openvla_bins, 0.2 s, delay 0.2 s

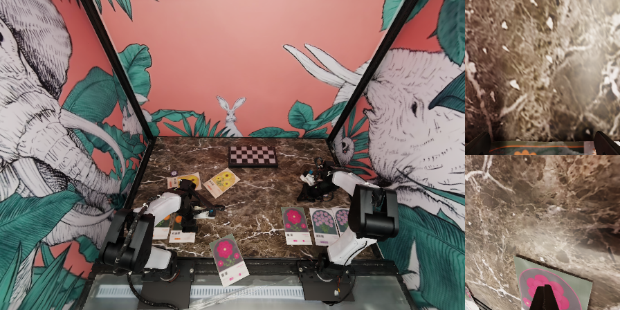R 320 210 901, -49 52 70, 87 33 36, 0. L -162 303 869, 24 62 75, 1 77 -64, 89. Camera 883, 1 -64 -77

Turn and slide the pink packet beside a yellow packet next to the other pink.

128 128 128 128 128 128 0 138 140 115 123 114 126 243
